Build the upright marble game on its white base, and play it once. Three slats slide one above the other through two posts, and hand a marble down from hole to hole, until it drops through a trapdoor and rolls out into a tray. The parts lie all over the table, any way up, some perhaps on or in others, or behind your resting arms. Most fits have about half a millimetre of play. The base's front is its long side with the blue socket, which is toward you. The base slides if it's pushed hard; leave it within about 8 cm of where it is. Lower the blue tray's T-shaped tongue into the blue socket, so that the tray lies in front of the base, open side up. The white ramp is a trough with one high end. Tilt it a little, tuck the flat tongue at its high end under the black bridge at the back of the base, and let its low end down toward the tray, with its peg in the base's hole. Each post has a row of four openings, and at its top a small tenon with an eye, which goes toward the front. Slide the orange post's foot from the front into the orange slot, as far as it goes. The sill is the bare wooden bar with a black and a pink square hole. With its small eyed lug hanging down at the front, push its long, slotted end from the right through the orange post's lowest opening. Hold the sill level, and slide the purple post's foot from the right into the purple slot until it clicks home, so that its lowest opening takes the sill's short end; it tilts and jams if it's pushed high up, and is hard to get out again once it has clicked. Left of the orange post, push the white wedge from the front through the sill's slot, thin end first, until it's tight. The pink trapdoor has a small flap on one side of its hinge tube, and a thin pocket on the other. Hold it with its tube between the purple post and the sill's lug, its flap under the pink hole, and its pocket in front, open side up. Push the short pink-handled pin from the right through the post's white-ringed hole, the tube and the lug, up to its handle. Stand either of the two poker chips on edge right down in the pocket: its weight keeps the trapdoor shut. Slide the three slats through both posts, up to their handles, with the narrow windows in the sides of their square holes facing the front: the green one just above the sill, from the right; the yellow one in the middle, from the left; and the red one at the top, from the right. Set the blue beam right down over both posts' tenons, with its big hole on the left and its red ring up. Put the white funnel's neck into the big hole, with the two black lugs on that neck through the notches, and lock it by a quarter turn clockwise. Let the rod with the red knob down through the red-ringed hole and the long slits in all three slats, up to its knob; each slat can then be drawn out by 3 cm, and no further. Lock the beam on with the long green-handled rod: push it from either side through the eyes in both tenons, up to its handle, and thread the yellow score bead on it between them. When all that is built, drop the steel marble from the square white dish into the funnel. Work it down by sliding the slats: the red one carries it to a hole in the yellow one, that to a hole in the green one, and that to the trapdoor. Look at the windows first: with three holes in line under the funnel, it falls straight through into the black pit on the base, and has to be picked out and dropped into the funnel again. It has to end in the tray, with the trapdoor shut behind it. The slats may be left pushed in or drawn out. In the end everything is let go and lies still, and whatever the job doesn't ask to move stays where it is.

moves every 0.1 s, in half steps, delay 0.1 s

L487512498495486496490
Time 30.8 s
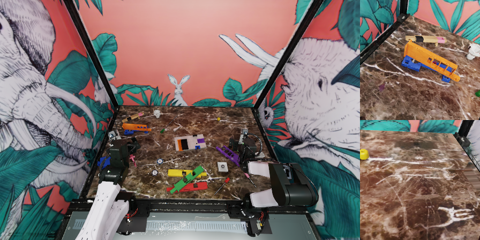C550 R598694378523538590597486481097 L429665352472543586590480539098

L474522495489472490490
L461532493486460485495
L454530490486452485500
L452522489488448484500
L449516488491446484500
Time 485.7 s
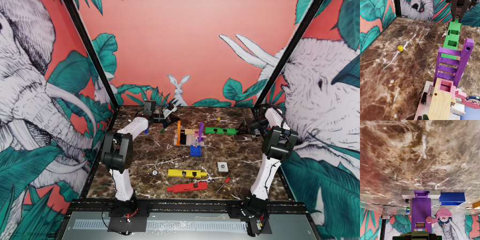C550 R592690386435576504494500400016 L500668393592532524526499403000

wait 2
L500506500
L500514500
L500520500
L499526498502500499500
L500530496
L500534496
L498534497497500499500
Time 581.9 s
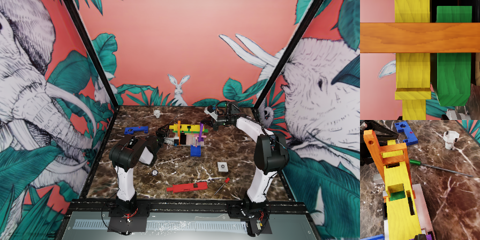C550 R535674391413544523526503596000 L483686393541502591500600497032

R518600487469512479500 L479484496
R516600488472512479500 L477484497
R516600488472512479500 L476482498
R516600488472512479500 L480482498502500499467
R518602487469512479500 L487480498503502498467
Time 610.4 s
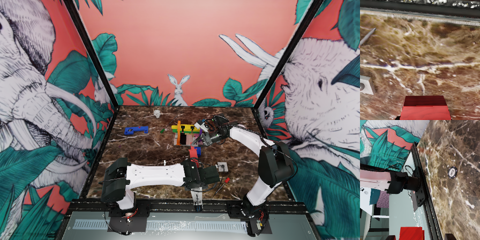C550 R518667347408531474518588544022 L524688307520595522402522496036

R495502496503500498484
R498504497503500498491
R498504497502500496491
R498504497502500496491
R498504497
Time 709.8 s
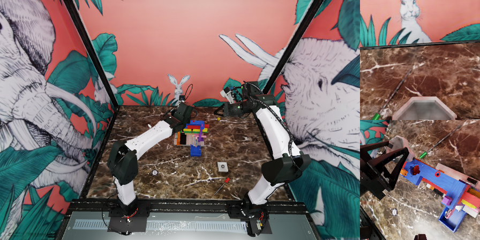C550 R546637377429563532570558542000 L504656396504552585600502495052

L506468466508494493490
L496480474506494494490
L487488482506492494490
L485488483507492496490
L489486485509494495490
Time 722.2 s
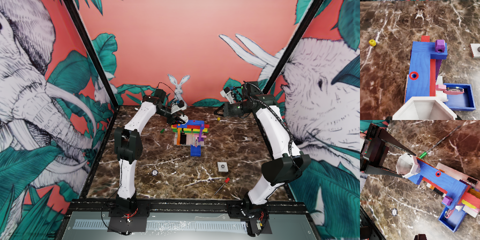C550 R546637377429563532570558542000 L508664389585552501500501400052

L501502490495510496490
L501502490494508494490
L499502491496508493490
L499502491494506494490
L501502490494506494490
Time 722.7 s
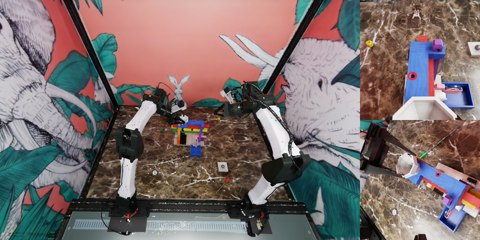C550 R546637377429563532570558542000 L508663389585552499498501400052

L501502490494506494490
L501502490494506494490
L501502490494506494490
L501502490494506494490
L501502490494506494490
L502502492495504496490
L502500492496504498490
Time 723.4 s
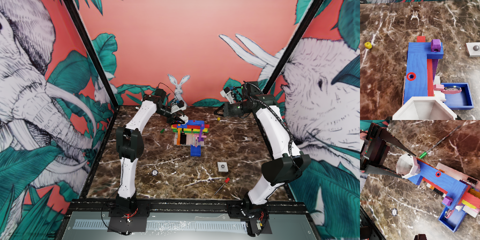C550 R546637377429563532570558542000 L508664389586551497496500400052

L501500495
L500500496
L500500496
L500500496
hold
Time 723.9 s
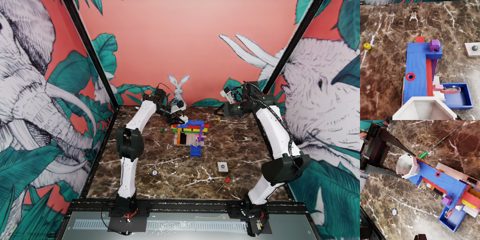C550 R546637377429563532570558542000 L508664389586550496495501400052

hold
L501500497496500498516
L501500497497500499516
L501500497497500499513
L500494496
L500492496
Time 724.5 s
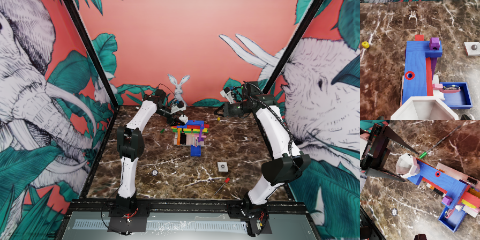C550 R546637377429563532570558542000 L508665389586551496495499400067

L500490496
L500490496
L500490496
L500490496
L500490496
L500490496
L501490497
L501490497
L501490497
L501490497
L501490497
L499490498
L499490498
L501490497
L501490497
L501490497
L501490497
L501490497
L501490497
L501490497
L501490497
L501490497
L501490497
L501490497
L501490497
L501490497
R508522479491512493539 L480480498
R518542459484522489539 L461470500
R521542457484524489525 L462466499
R522534455486528488500 L450468502
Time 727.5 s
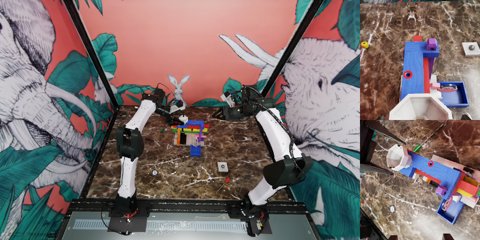C550 R548643373433567531574559534038 L506662388586551496495500400067

R523536456485532486500 L450480497
R520536463486528488500 L460492496495502499500
R523540461485530486500 L474510495491502501500
R525546460482534485500 L490522494489504502500
R523542464485530486500 L499522498493504500500
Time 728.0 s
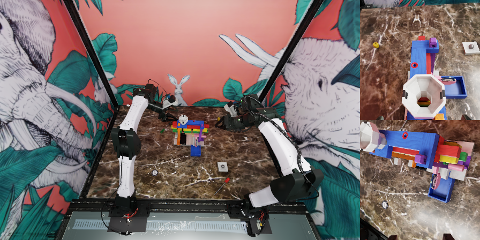C550 R552651364444576532582555515039 L497655389587550498497502400067

R523542461482532485500 L501520502
R528546456481534483500 L500520500
R523542461483530487500 L500520500
R526546454482532485500 L500520500
R530550452479536484500 L501520502
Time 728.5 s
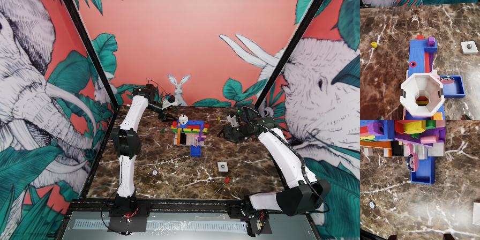C550 R555660355456584531588548494039 L497655389587550497496501400067

R528546456482530485500 L501520502
R530550452479534484500 L501520502
R531554447477536481500 L501520502
R527548452479530484500 L501520502
R530550448478534483500 L501520502
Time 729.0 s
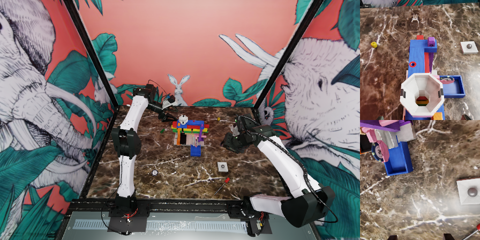C550 R559669345468591526588539473039 L497655389587550497496501400067

R535552445477536481500 L501520502
R531546450478532483500 L501520502
R533550446478534483500 L499518503
R536554442477536481500 L499512503
R531548447480530482500
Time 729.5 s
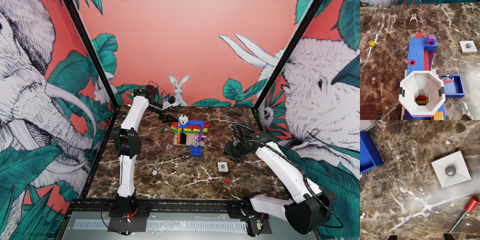C550 R563678336480596519584527454039 L497657389587549496495500400067

R533546446480532482500
R533544450480532482500
R534546447480530482500
R528532460484522484500
R525524467487520487500
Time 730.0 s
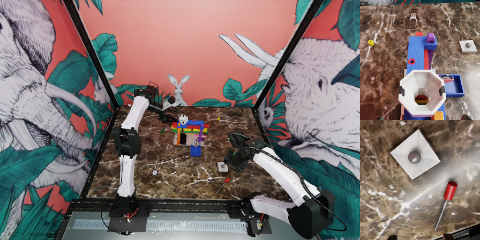C550 R567687327489599509577514438039 L497658389587549496495499400067

R521522469489518485500
R522524466489516485500
R521522469490514487500
R522518473490514487500
R521516476491512489500
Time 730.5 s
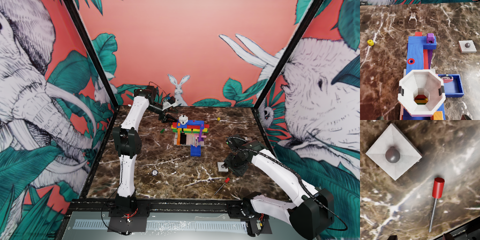C550 R568691324493600504572508431039 L497658389587550495495499400067

R521516476490510487500
R522518473490510487500
R520516474490508487500
R519512477493506488500
R518506483494504490500
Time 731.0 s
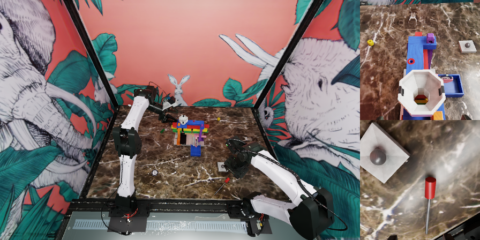C550 R569694321495600501568504427039 L497658389587550495495499400067

R516504484495502491500
R517504485497502490500
R517504485497502490500
R517504485495502491500
R515504486495502491500
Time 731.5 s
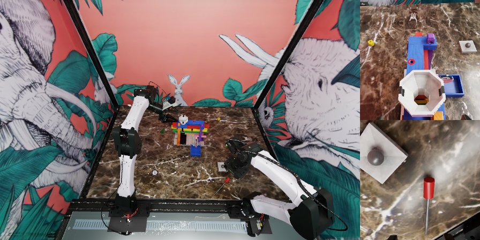C550 R569694321496600501567504426039 L497657389587549496495499400067

R515504486495502491500
R515504486495502491500
R515504486495502491500
R515504486495502491500
R513504487495502491500
R510502489496500493500
R507502491
R504502495
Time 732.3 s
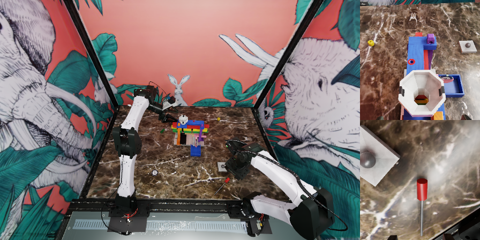C550 R571694320498600500567501425039 L497657389587549496495499400067

R502502496
R502500496
R502500496
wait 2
R502530499502500496500
R503560501504502495500
R502554503505502497500
R497550515512504500500
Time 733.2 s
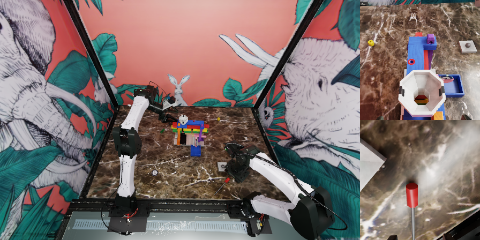C550 R573700317502600497567496426039 L497657389587549496495499400067

R492544526514502501500
R494550522512502500500
R494536522510502501500
R493530523511502503500
R492526521509502504500
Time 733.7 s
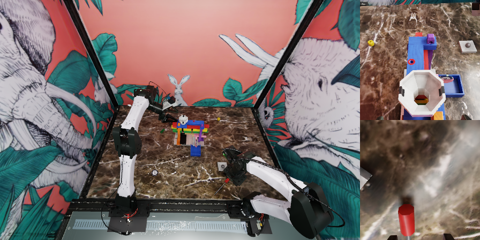C550 R573709317503600499566497425039 L497657389587549496495499400067

R494526517508502502500
R496518516
R496516516
R495516515
R495520512
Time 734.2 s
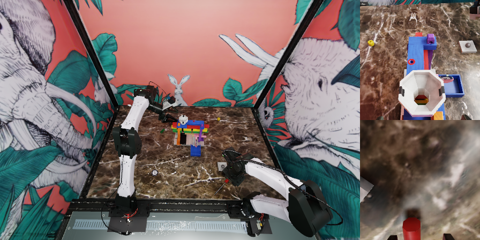C550 R573713319503600502566500425039 L497657389587549496495499400067

R497520511
R497518511
R497512511
R497506511
R497504511
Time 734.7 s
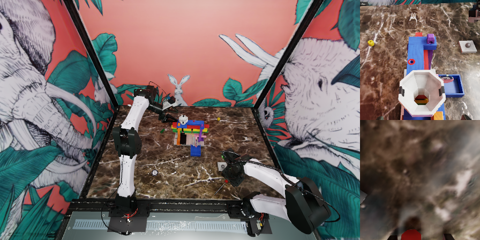C550 R573716319503600502566500424039 L497657389587549496495499400067

R498502508
R498502508
R498502508
R500502507
R500502507
R500502507
R498502508
R500502507
R499502505
R499502505
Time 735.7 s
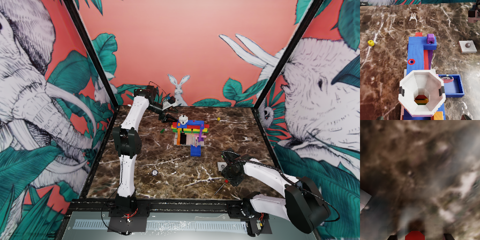C550 R572716319502600503566501424039 L497657389587549496495499400067

R500502504
R500502504
R500502504
R500502504
R500502504
R500502504
R500502504
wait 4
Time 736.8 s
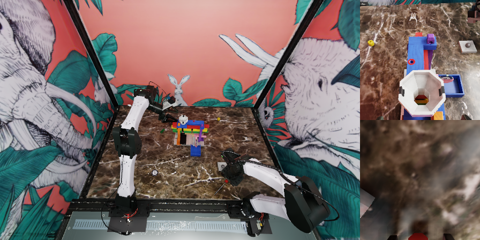C550 R572716320502600503566501424039 L497657389587549496495499400067

hold
R499500498498498501467
R499500498498498501467
R499500498498498501484
R499500498500498500492
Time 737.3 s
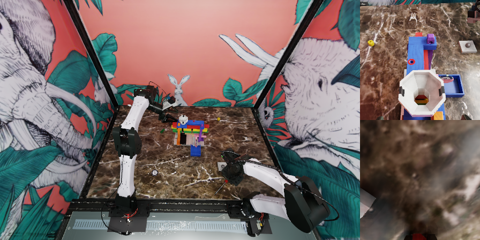C550 R572716320502600503566501424014 L497657389587549496495499400067

R499500498500498500492
R499500498500498500492
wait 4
R500450500
R500402500
R486366524511496496490
R474358543523492489490
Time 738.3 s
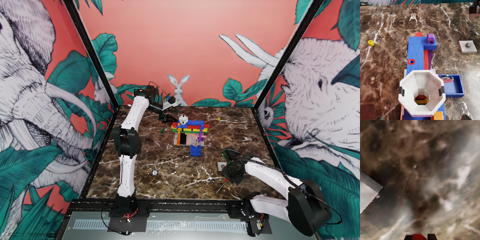C550 R571705323501600507566505425014 L497657389587549496495499400067

R470374543526488480490
R472384547528490477490
R473392557533492474490
R471394566540492474490
R470400571543492475490
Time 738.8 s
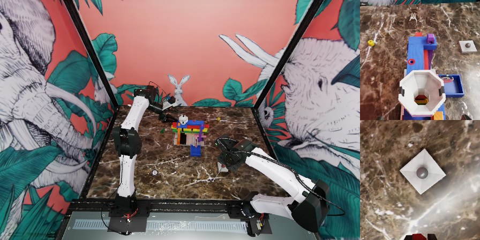C550 R562685333508596526576511436014 L497657389587549496495499400067

R470404576546492475490
R468406579549492476490
R464406581549490476490
R461406583551488477490
R458404587551486477490
